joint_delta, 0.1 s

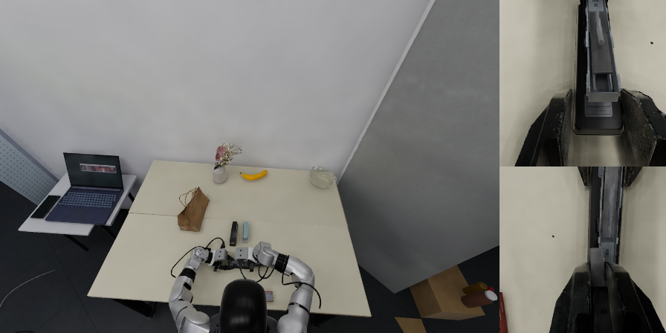R joints -81 -35 66 -3 32 64 51, 272 -7 57, -2 33 -94, 100 3 -2, 8. L joints -41 38 -32 38 -19 -13 -75, 282 72 9, -2 -86 -50, -100 1 1, 32. Camera -59 -4 1057, 68 2 -74, 5 -100 2

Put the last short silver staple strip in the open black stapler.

R489518502528493503499492 L500500500500500500500468
